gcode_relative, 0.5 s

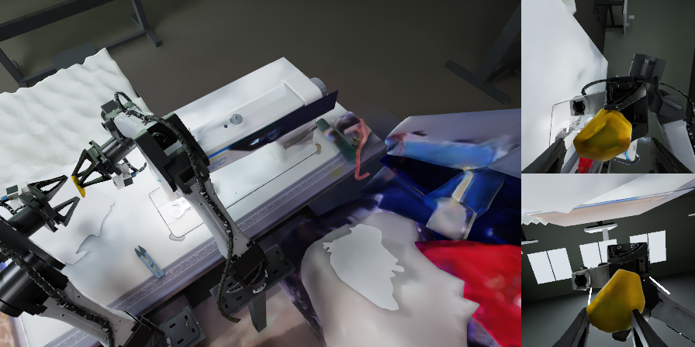R 417 94 165, -12 97 -19, -98 -8 16, 40. L 403 127 163, 40 -90 -19, 11 -15 98, 78. Camera -210 -33 862, 45 -30 -84, -58 -81 -2

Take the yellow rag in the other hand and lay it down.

T1 G91 G1 X-0.1 Y0.0 Z0.2 A0.0 B0.0 C0.0 S34.9
T2 G91 G1 X0.0 Y0.0 Z0.0 A0.0 B0.0 C0.0 S78.0
